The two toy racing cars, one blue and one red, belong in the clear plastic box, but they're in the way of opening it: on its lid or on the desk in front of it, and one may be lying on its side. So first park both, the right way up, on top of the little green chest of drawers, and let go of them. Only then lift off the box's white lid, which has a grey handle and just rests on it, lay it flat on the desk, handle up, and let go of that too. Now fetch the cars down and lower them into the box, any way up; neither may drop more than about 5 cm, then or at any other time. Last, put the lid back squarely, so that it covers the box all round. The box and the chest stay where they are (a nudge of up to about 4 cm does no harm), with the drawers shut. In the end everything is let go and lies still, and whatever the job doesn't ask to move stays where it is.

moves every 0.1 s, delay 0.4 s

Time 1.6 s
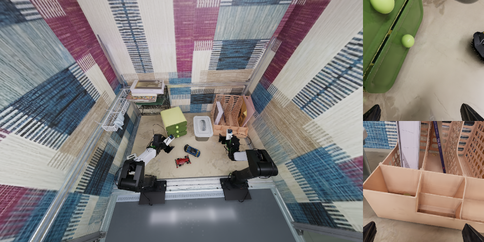C551 R598708378503532595600496498091 L476714358549570552562514423087

L537498484494529504500
L537499484493529504495
L537499483493529505495
L536499482493528505500
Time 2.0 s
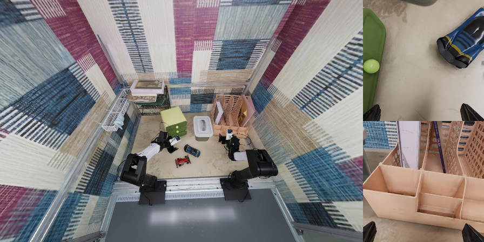C551 R598708378503532595600496498091 L487714355556576534537514408087

L535499481492528505500
L533500480492528505500
L530500481492526504500
L521501481492520503500
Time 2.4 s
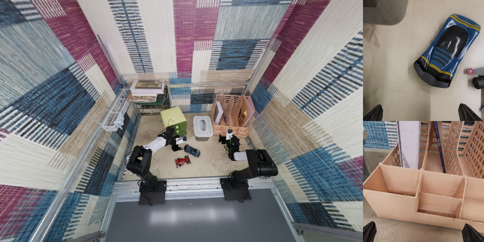C551 R598708378503532595600496498091 L500714354558580515509512401082

L516500481492517503500
L513499483492515503500
L513499485493514502500
L511500485493512502500
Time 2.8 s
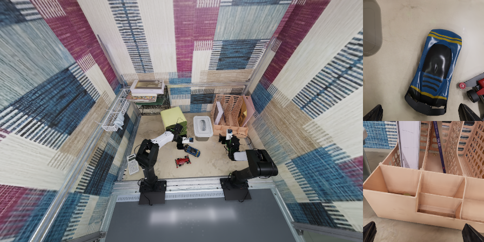C551 R598708378503532595600496498091 L511714352555584498483509402082

L508501485493510501500
L506500487493508501500
L506499488494507501500
L507499488494507501500
